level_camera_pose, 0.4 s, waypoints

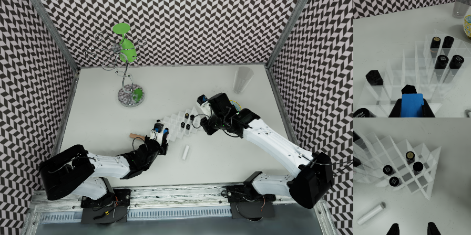R 122 769 426, -34 83 45, 80 0 60, 30. L -54 835 404, 38 36 85, 92 -2 -40, 18. Camera 933, 0 86 50, 100 0 0
R530692356466583545580500560030 L486709351538536585592498460018

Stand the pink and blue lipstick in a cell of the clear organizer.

L487711351538537585591501459005
